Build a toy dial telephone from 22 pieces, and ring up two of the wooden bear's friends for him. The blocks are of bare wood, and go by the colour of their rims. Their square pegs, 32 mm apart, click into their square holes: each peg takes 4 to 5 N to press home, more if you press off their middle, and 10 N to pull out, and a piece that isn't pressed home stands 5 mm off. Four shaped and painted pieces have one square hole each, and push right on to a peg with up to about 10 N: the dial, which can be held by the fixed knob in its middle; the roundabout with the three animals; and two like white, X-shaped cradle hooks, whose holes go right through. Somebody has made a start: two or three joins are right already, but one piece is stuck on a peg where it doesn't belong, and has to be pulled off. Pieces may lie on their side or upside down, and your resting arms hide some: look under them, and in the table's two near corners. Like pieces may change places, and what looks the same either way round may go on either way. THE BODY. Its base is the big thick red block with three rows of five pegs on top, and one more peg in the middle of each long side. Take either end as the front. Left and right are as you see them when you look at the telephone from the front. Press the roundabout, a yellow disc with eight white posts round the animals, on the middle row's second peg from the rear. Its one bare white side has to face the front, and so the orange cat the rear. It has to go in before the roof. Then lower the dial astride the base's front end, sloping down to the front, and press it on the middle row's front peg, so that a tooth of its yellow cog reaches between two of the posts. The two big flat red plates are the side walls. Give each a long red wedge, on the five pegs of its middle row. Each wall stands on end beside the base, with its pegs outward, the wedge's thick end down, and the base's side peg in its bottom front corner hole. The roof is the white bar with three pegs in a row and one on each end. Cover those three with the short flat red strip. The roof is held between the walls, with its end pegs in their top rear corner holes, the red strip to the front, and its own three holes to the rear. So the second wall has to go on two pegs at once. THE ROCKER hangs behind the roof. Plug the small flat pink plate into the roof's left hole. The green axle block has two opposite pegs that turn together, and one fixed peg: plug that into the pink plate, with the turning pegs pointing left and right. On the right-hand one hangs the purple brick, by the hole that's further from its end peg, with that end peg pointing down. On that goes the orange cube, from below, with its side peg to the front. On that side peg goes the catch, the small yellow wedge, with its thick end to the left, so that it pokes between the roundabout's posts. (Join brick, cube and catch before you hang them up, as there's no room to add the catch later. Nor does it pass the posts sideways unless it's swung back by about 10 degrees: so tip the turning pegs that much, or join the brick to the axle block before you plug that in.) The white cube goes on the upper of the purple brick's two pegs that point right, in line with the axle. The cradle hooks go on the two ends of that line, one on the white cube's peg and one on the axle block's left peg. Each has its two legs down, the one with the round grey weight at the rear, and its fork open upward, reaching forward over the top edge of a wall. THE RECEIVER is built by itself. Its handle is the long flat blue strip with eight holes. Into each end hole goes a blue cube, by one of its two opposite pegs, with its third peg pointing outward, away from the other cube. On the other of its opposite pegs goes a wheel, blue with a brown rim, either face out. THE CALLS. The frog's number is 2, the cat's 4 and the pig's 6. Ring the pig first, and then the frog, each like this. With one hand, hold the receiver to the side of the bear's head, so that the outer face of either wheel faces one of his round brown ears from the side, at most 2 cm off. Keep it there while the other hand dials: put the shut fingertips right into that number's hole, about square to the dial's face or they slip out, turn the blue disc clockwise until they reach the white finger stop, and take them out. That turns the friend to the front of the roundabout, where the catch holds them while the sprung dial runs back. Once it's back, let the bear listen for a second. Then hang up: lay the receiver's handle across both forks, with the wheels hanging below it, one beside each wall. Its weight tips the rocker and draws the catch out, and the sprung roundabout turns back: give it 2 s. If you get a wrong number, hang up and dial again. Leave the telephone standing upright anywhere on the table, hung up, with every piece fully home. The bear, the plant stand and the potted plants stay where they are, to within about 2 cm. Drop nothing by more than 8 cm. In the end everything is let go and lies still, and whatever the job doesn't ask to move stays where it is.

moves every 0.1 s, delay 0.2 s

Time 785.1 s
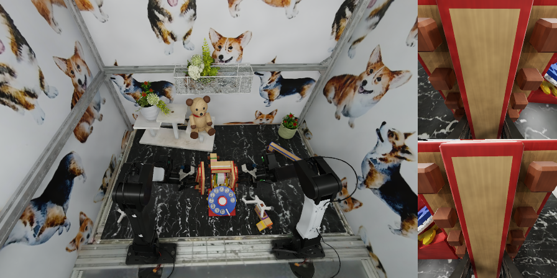C549 R536704364404527494494499600031 L491706360595532505506497400031

L503488503503502496490
L502489504503501496490
L502491503503501497490
L502491502503501497490
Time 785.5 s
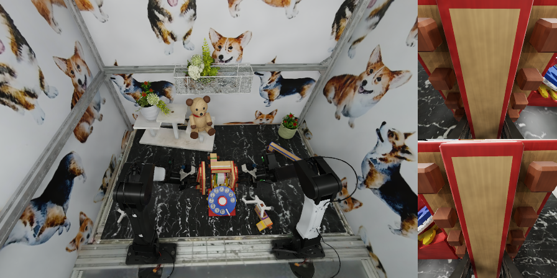C549 R536704364404527494494499600031 L492705359595530503504497400031

L502492502502501497490
L502492502502501497490
L505495503503501497490
L512501504503502497490
L516504504503502497490
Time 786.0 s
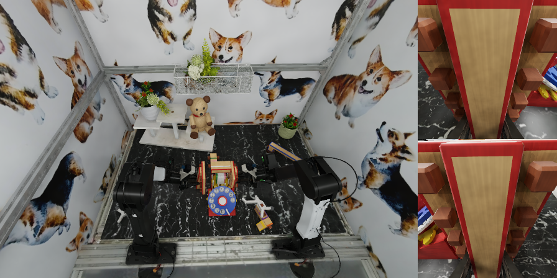C549 R536704364404527494494499600031 L492705360595530503504497400031

L512504502502502497490
L505499502502500497490
L501498502
L500498501
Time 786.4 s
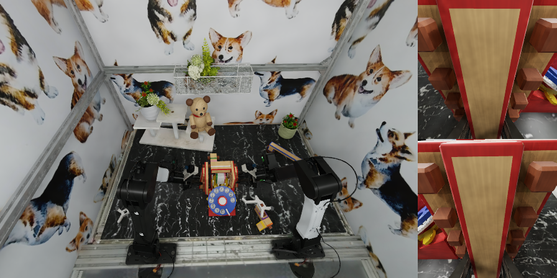C549 R536704364404527494494499600031 L496707360596528501501499400031

L500498500
L499498500
hold
hold
